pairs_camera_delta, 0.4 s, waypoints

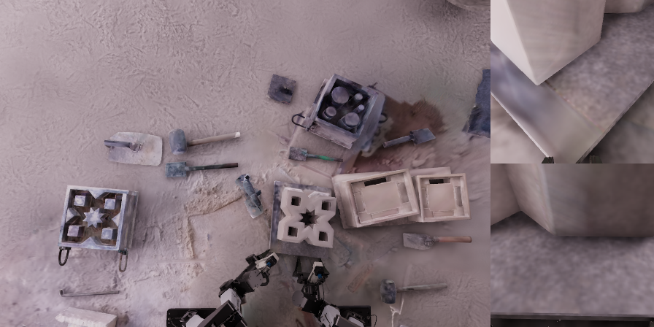R 270 409 1344, 2 -81 59, 99 11 10, 90. L 101 374 1322, 64 -46 62, 61 79 -6, 22. Camera 1377, 6 -12 -99

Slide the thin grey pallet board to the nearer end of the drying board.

R: position x=+1 y=-12 z=-10 rotation rx=+2.7 ry=-0.1 rz=+3.5 grip=-1 | L: position x=+10 y=+1 z=-3 rotation rx=+0.0 ry=+1.6 rz=+1.6 grip=-1
